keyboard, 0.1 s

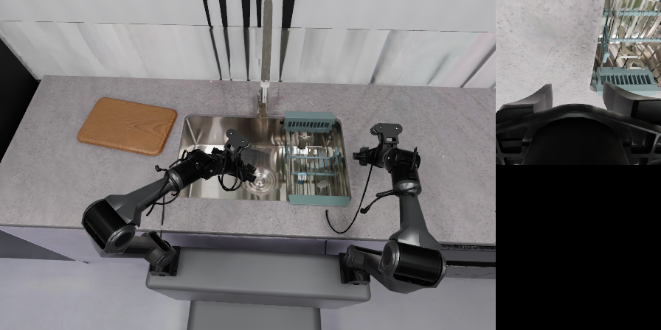R 387 816 484, 1 82 58, -100 -1 3, 58. L -18 828 458, 46 79 42, -74 8 66, 60. Camera 1177, -1 87 48, 100 1 0

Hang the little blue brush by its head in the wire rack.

L> a3 r1 s1 q1 l1
